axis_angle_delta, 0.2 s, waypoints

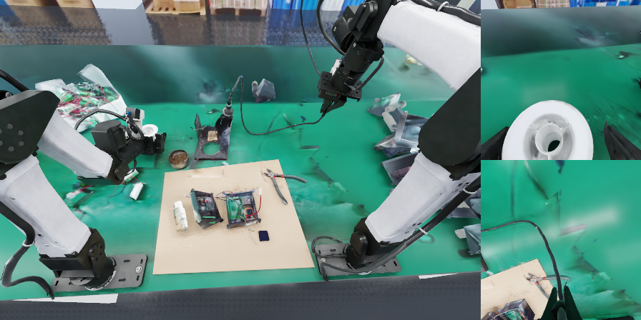R 355 -272 193, 16 4 -99, -31 -95 -9, 5. L 416 272 43, 90 -18 -38, -19 -98 1, 91. Camera -83 -2 552, 59 -5 -80, -5 -100 2

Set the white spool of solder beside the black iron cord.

right position: 0.0 0.0 0.0; rotation: 0.30 0.73 -0.61 0.2; gripper: 0.0
left position: 0.1 0.2 0.6; rotation: 0.13 -0.89 0.43 1.0; gripper: 9.2
